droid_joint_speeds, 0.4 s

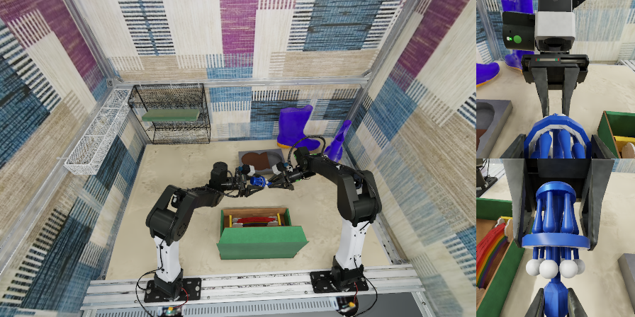R joints 9 116 83 -49 -67 -84, 362 -91 122, -10 91 -39, 99 11 1, 19. L joints -27 112 58 43 57 11, 356 -39 151, 9 -99 -12, -100 -9 0, 55. Camera -104 67 878, 63 -2 -77, -4 -100 -1

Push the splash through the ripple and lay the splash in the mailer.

[0.01, -0.01, -0.01, 0.02, 0.01, 0.01, 1.00, -0.05, 0.06, 0.02, 0.06, -0.06, -0.02, 0.67]
